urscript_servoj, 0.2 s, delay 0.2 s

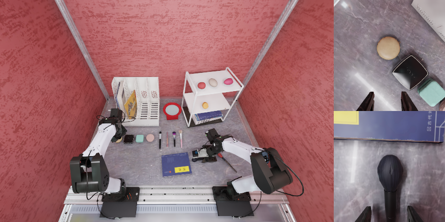R joints 20 85 39 -40 -20 -78, 194 -176 21, -5 35 -94, 99 14 0, 42. L joints 3 83 63 -55 -13 -41, 300 361 127, 24 25 -94, 72 -69 0, 32. Camera -110 58 884, 63 -1 -78, -1 -100 0
servoj([0.3452, 1.4759, 0.6823, -0.7054, -0.3552, -1.3614]) # right
rq_move(139) # right
servoj([0.0531, 1.4563, 1.1051, -0.9549, -0.2327, -0.7213]) # left
rq_move(165) # left

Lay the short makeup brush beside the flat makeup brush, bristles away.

servoj([0.3608, 1.4998, 0.6833, -0.6740, -0.3422, -1.3429]) # right
rq_move(138) # right
rq_move(166) # left
